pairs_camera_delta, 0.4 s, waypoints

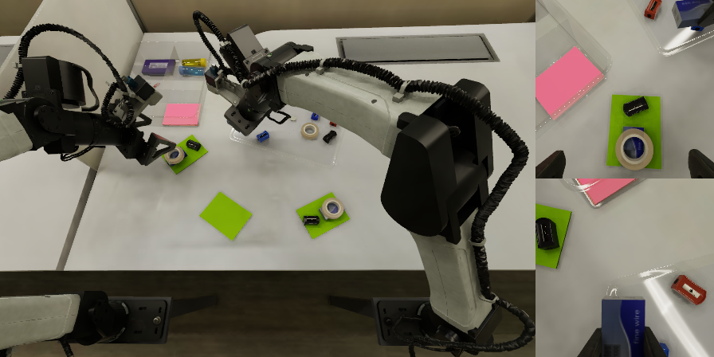R -68 -138 575, -38 11 92, 57 -75 33, 28. L -249 -103 533, 47 -12 88, 70 65 -29, 93. Camera 541, -3 -42 -91

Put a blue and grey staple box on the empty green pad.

R: position x=-3 y=+58 z=-31 rotation rx=-1.3 ry=+1.5 rz=+0.2 grip=-11 | L: position x=-13 y=-10 z=-43 rotation rx=-1.5 ry=+0.2 rz=-0.1 grip=+1
